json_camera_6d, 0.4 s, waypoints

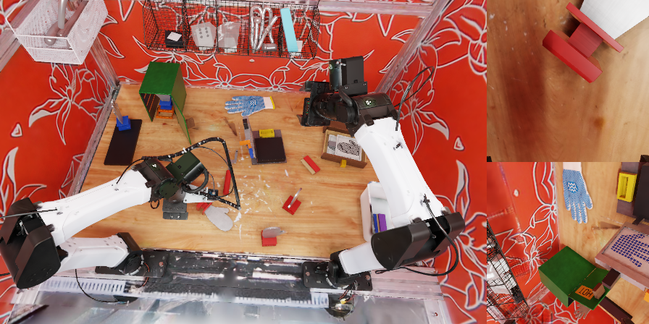R 161 -161 720, -34 -25 91, -5 97 25, 64. L -189 112 811, -3 28 96, -2 96 -28, 90. Camera 857, 2 -50 -86
{"right": {"position": [0.161, -0.161, 0.720], "rotation": [0.940, -0.035, 0.339, -0.053, 0.967, 0.248], "gripper": 0.064}, "left": {"position": [-0.189, 0.112, 0.811], "rotation": [0.999, 0.028, 0.021, -0.021, 0.959, -0.284], "gripper": 0.090}}

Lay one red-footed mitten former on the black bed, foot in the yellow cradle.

{"right": {"position": [0.161, -0.161, 0.720], "rotation": [0.941, -0.035, 0.338, -0.053, 0.967, 0.247], "gripper": 0.065}, "left": {"position": [-0.119, 0.161, 0.801], "rotation": [0.841, 0.540, -0.043, -0.495, 0.734, -0.465], "gripper": 0.091}}
